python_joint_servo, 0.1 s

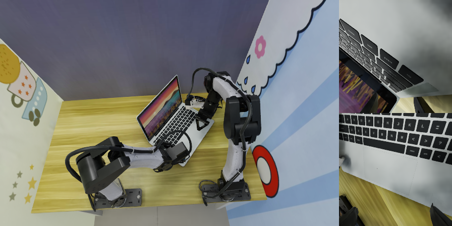R joints 3 114 89 -81 -16 -57, 303 -163 84, -29 27 -92, 79 -47 -39, 89. L joints -63 92 37 -24 -43 50, 221 50 27, 68 18 -71, -72 38 -59, 45. Camera -127 0 867, 54 -1 -84, -5 -100 -2
right.servo_j([0.056, 1.997, 1.549, -1.420, -0.283, -1.001])
right.gripper.move(0.089)
left.servo_j([-1.104, 1.613, 0.648, -0.411, -0.747, 0.871])
left.gripper.move(0.045)

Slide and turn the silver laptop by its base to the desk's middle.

right.gripper.move(0.088)
left.servo_j([-1.101, 1.613, 0.716, -0.392, -0.761, 0.897])
